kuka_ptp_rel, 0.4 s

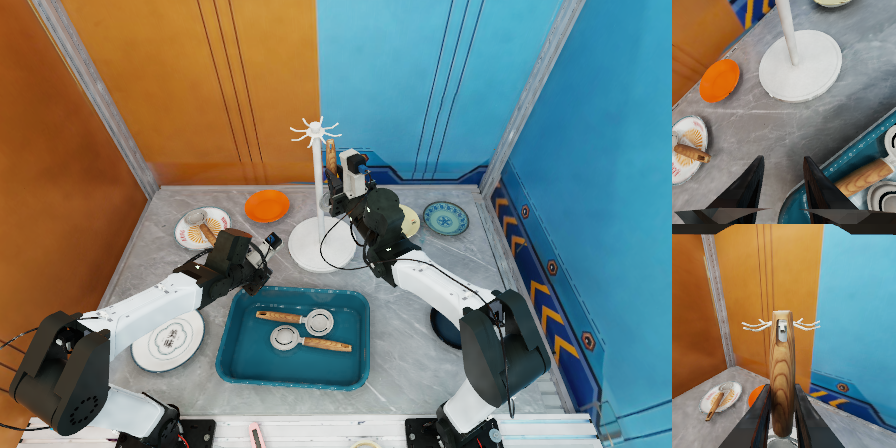R joints 28 93 65 36 0 1, 453 -53 355, 87 48 14, 49 -87 0, 23. L joints -27 86 52 -15 -1 21, 359 127 117, 61 -28 -74, -65 -71 -26, 42. Camera -124 -54 868, 64 0 -77, -1 -100 0

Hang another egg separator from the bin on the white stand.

R: PTP_REL {A1 0.03, A2 0.04, A3 0.00, A4 -0.15, A5 0.04, A6 0.07}
R: GRIP(17.5)
L: PTP_REL {A1 -7.26, A2 4.15, A3 10.46, A4 -15.50, A5 2.23, A6 5.97}
L: GRIP(39.3)
